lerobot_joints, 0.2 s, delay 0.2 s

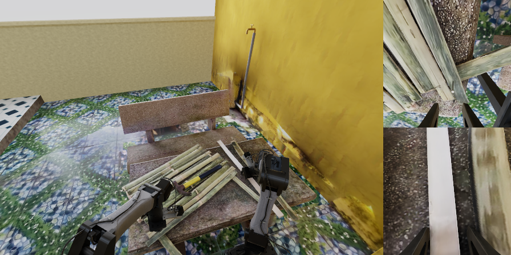R joints -36 111 61 -9 -24 -32, 392 -461 15, 62 5 -78, 3 -100 -3, 50. L joints -41 82 59 -66 0 48, 182 106 92, 2 0 -100, -100 -1 -2, 32. Camera -226 77 901, 78 -23 -59, -29 -96 0
{"right_j1.pos": -36.5, "right_j2.pos": 110.9, "right_j3.pos": 61.1, "right_j4.pos": -8.8, "right_j5.pos": -23.6, "right_j6.pos": -31.7, "right_grip.pos": 54, "left_j1.pos": -41.0, "left_j2.pos": 82.4, "left_j3.pos": 59.3, "left_j4.pos": -65.6, "left_j5.pos": 0.4, "left_j6.pos": 48.2, "left_grip.pos": 35}

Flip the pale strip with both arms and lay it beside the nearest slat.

{"right_j1.pos": -34.4, "right_j2.pos": 111.6, "right_j3.pos": 58.7, "right_j4.pos": 5.3, "right_j5.pos": -29.9, "right_j6.pos": -31.3, "right_grip.pos": 54, "left_j1.pos": -41.0, "left_j2.pos": 81.1, "left_j3.pos": 61.3, "left_j4.pos": -69.3, "left_j5.pos": 0.4, "left_j6.pos": 48.2, "left_grip.pos": 35}
